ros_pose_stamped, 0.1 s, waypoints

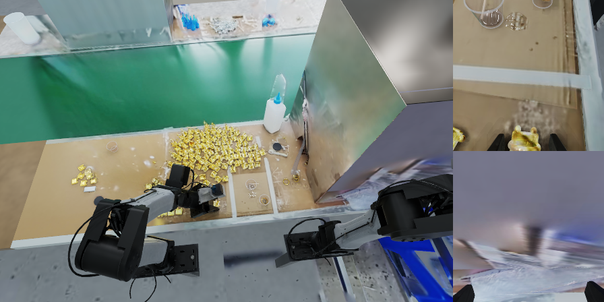R 105 -531 224, 84 -2 -55, 0 -100 3, 95. L 170 79 14, 3 -70 -71, -100 -6 2, 40. Camera -93 47 840, 50 -3 -87, -10 -100 -2
right_pose: {position: {x: 0.1053, y: -0.5306, z: 0.2237}, orientation: {x: 0.880, y: 0.007, z: 0.475, w: 0.014}}
right_gripper: {position: 0.0946}
left_pose: {position: {x: 0.1703, y: 0.0789, z: 0.0142}, orientation: {x: 0.676, y: -0.632, z: 0.269, w: 0.267}}
left_gripper: {position: 0.0401}

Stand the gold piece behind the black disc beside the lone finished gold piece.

right_pose: {position: {x: 0.1054, y: -0.5306, z: 0.2239}, orientation: {x: 0.880, y: 0.007, z: 0.475, w: 0.014}}
left_pose: {position: {x: 0.1812, y: 0.0879, z: 0.0942}, orientation: {x: 0.677, y: -0.633, z: 0.269, w: 0.263}}
left_gripper: {position: 0.0402}
